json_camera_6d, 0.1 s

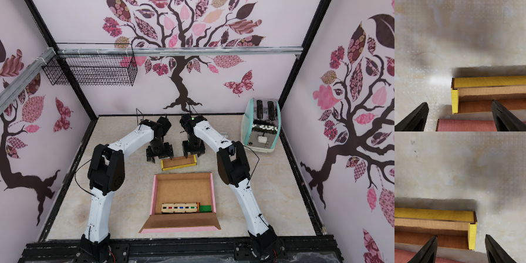R -25 123 996, -11 65 75, 97 -9 21, 59. L -175 139 977, 5 64 77, 98 -19 9, 79. Camera 879, 0 -65 -76
{"right": {"position": [-0.025, 0.123, 0.996], "rotation": [-0.203, -0.753, 0.626, 0.973, -0.085, 0.213], "gripper": 0.059}, "left": {"position": [-0.175, 0.139, 0.977], "rotation": [-0.205, -0.749, 0.630, 0.978, -0.189, 0.094], "gripper": 0.079}}

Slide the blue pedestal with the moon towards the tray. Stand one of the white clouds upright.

{"right": {"position": [-0.007, 0.098, 0.976], "rotation": [-0.172, -0.817, 0.550, 0.983, -0.107, 0.149], "gripper": 0.060}, "left": {"position": [-0.202, 0.121, 0.941], "rotation": [-0.219, -0.803, 0.555, 0.976, -0.183, 0.119], "gripper": 0.086}}
